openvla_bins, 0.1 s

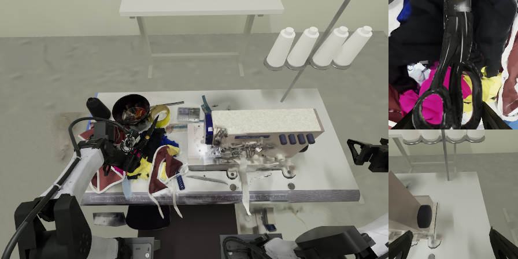R 488 37 552, -2 -48 87, 100 0 2, 92. L -255 126 787, 18 27 94, 89 35 -28, 71. Camera 816, 0 -47 -88

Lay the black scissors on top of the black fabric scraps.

128 128 128 128 128 128 255 128 128 128 127 128 128 81
